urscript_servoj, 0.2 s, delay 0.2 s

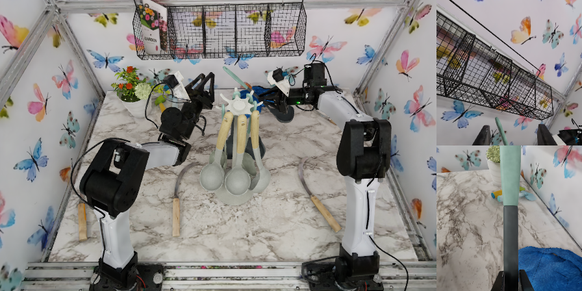R joints 3 135 113 -23 -61 -43, 549 -114 170, 27 91 -33, 96 -27 4, 12. L joints -25 114 63 74 0 -34, 502 77 309, 84 -39 39, -55 -66 51, 37. Camera -106 31 835, 56 1 -83, 0 -100 -2
servoj([0.0604, 2.3580, 1.9657, -0.3959, -1.0650, -0.7554]) # right
rq_move(221) # right
servoj([-0.4319, 1.9882, 1.1035, 1.2905, 0.0010, -0.5959]) # left
rq_move(152) # left

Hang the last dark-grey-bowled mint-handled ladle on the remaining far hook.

servoj([0.1183, 2.1990, 1.7779, 0.0144, -1.0254, -0.4994]) # right
rq_move(255) # right
servoj([-0.4209, 2.0076, 1.1056, 1.2859, -0.0042, -0.6122]) # left
rq_move(151) # left
